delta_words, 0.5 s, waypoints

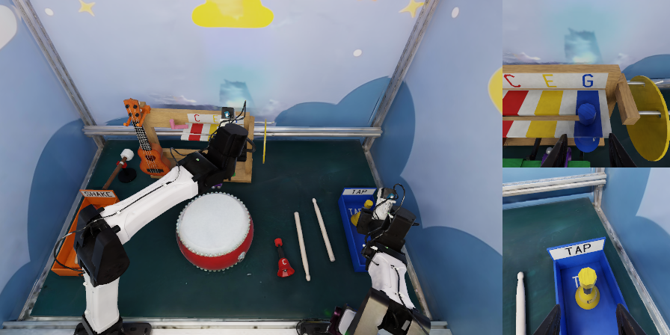R 380 754 448, 20 50 84, 97 1 -23, 52. L -53 588 600, 4 37 93, 100 1 -5, 39. Camera 893, 1 77 64, 100 -1 0

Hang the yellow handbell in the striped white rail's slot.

R right 8 down 16 away 33 tipright 1 close 1 L tipaway 0 open 1
